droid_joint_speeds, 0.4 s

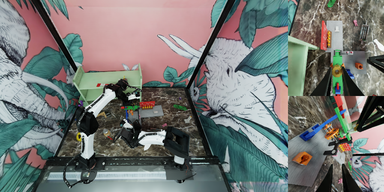R joints 71 103 59 -18 63 -5, 263 -6 119, 92 -9 -39, 31 -46 83, 19. L joints -27 119 115 -66 26 52, 390 26 179, 6 -54 -84, -99 -12 0, 22. Camera -106 -46 891, 63 -2 -77, -1 -100 2

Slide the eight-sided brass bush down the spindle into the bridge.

[0.00, 0.00, 0.00, 0.00, 0.00, 0.00, 0.80, 0.01, -0.04, 0.01, 0.02, 0.03, 0.00, 0.79]
